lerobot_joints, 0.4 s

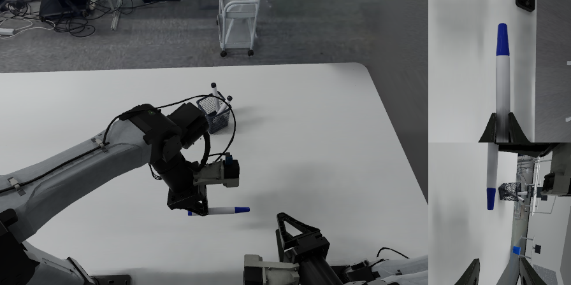R joints 107 61 42 -68 64 2, 100 -121 171, 85 28 -44, 44 6 90, 45. L joints -43 97 77 -71 36 40, 149 34 137, -41 -41 -81, -89 -2 46, 14. Camera -2 16 698, 49 -2 -87, -4 -100 0
{"right_j1.pos": 107.4, "right_j2.pos": 61.3, "right_j3.pos": 41.6, "right_j4.pos": -68.1, "right_j5.pos": 64.0, "right_j6.pos": 2.0, "right_grip.pos": 49, "left_j1.pos": -43.3, "left_j2.pos": 96.5, "left_j3.pos": 76.6, "left_j4.pos": -71.0, "left_j5.pos": 35.8, "left_j6.pos": 39.7, "left_grip.pos": 15}

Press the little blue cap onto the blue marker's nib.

{"right_j1.pos": 107.2, "right_j2.pos": 49.3, "right_j3.pos": 37.6, "right_j4.pos": -72.2, "right_j5.pos": 59.7, "right_j6.pos": 11.6, "right_grip.pos": 49, "left_j1.pos": -44.0, "left_j2.pos": 98.2, "left_j3.pos": 87.7, "left_j4.pos": -75.8, "left_j5.pos": 29.9, "left_j6.pos": 43.1, "left_grip.pos": 0}
